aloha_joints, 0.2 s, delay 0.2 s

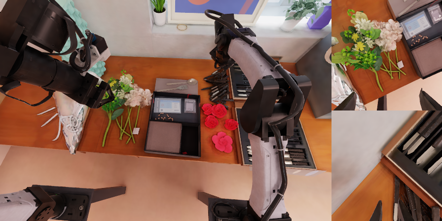R joints 8 147 135 -50 20 55, 605 -278 57, 48 -26 -84, -73 -66 -21, 18. L joints -29 91 98 -75 1 -2, 303 138 244, 32 -19 -93, -46 -89 3, 78. Camera 98 -66 572, 43 6 -90, 6 -100 -3
[-0.514, 1.586, 1.706, -1.317, 0.022, -0.036, 0.85, 0.147, 2.573, 2.353, -0.878, 0.347, 0.955, 0.20]

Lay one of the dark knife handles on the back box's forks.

[-0.505, 1.583, 1.691, -1.308, -0.012, -0.054, 0.85, 0.154, 2.595, 2.378, -0.880, 0.381, 0.967, 0.19]
